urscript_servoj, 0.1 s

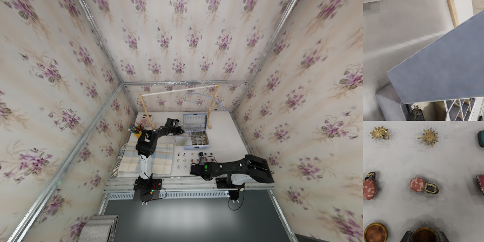R joints 80 82 38 -39 28 76, 119 -96 25, 49 1 -87, 4 -100 2, 23. L joints -20 117 73 -6 42 -27, 419 33 66, 22 -78 -58, -25 -62 74, 0. Camera -124 59 886, 64 -1 -77, -2 -100 0
servoj([1.3875, 1.4375, 0.6594, -0.6834, 0.4907, 1.3211]) # right
rq_move(191) # right
servoj([-0.3518, 2.0505, 1.2784, -0.1067, 0.7264, -0.4739]) # left
rq_move(255) # left

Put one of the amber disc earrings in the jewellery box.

servoj([1.2238, 1.3044, 0.7874, -0.8316, 0.4731, 1.1318]) # right
rq_move(205) # right
servoj([-0.3557, 2.0627, 1.2758, -0.1256, 0.7060, -0.4734]) # left
